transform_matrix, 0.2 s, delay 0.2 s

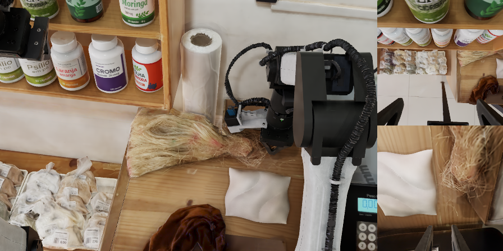R 394 -177 96, 4 2 -100, 100 -6 4, 23. L 272 274 416, 48 1 -88, 2 -100 0, 94. Camera -233 -80 871, 65 10 -76, 15 -99 0
right matrix: 0.056 0.998 0.038 0.394 0.998 -0.057 0.019 -0.177 0.022 0.037 -0.999 0.096; gripper: 0.023
left matrix: 0.876 0.016 0.482 0.272 0.016 -1.000 0.006 0.274 0.482 0.002 -0.876 0.416; gripper: 0.094

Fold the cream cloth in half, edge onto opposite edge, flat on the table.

right matrix: 0.019 1.000 -0.013 0.385 1.000 -0.019 -0.001 -0.177 -0.001 -0.013 -1.000 0.083
